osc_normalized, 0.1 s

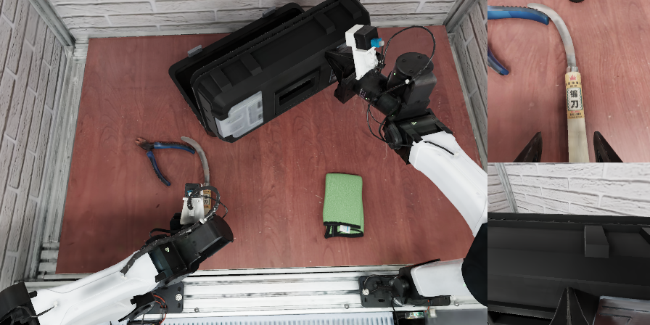R 461 -132 283, 77 61 -19, 62 -79 -2, 0. L 186 166 56, 64 -4 -77, -6 -100 0, 50. Camera 10 50 915, 33 1 -94, -3 -100 -2

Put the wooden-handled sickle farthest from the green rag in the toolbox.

[0.000, 0.000, 0.000, 0.000, 0.000, 0.000, 1.00, 0.005, 0.002, 0.003, 0.000, -0.006, 0.006, -0.06]
